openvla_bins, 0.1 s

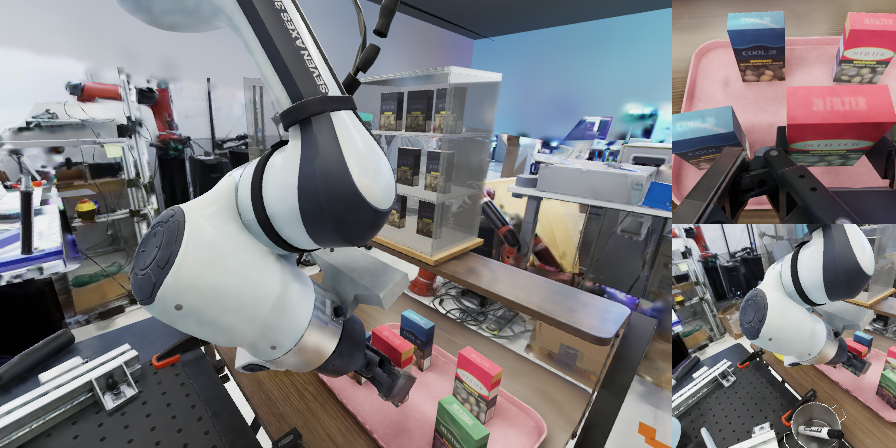R 70 197 440, 58 52 63, 59 26 -77, 58. Camera 427, 0 -95 -32

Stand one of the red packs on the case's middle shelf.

128 128 128 128 128 128 171
